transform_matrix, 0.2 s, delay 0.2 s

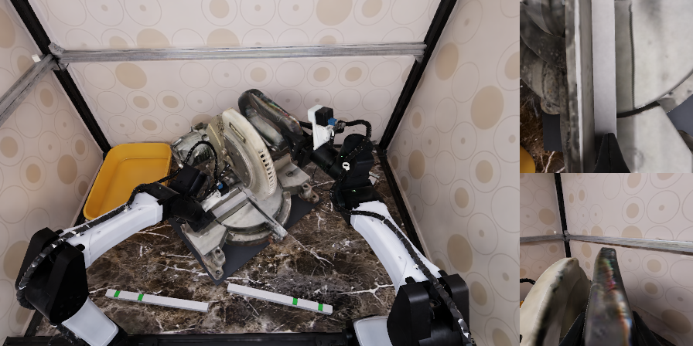R 414 -145 400, 75 65 11, 66 -75 -2, 37. L 336 96 124, 34 -24 -91, -77 -62 -12, 0. Camera -129 -65 882, 64 0 -77, -1 -100 -1
right matrix: -0.068 0.656 0.751 0.414 -0.088 -0.754 0.651 -0.145 0.994 -0.022 0.109 0.400; gripper: 0.037
left matrix: 0.536 -0.772 0.342 0.336 -0.742 -0.624 -0.245 0.096 0.402 -0.123 -0.907 0.124; gripper: 0.000

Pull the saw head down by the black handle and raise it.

right matrix: -0.114 0.622 0.775 0.478 -0.091 -0.783 0.615 -0.109 0.989 0.000 0.146 0.472; gripper: 0.030
left matrix: 0.569 -0.769 0.289 0.333 -0.756 -0.628 -0.183 0.102 0.323 -0.114 -0.939 0.099
